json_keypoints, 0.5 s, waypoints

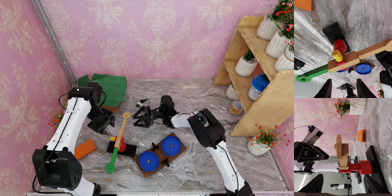R 353 130 115, -37 93 0, -2 -1 -100, 68. L 261 240 193, -2 -28 -96, 82 -55 14, 41. Camera -117 69 891, 62 0 -78, 0 -100 0
{"right": {"points": [397.1, 18.6, 114.8, 354.1, 130.6, 158.7, 352.4, 130.0, 71.0]}, "left": {"points": [264.1, 273.9, 307.7, 286.6, 223.4, 196.9, 236.3, 257.0, 188.2]}}

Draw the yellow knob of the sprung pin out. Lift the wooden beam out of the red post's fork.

{"right": {"points": [397.7, 17.8, 114.8, 354.5, 129.7, 159.2, 352.8, 129.2, 70.6]}, "left": {"points": [272.0, 290.7, 277.2, 292.0, 243.6, 164.4, 232.1, 258.8, 164.4]}}
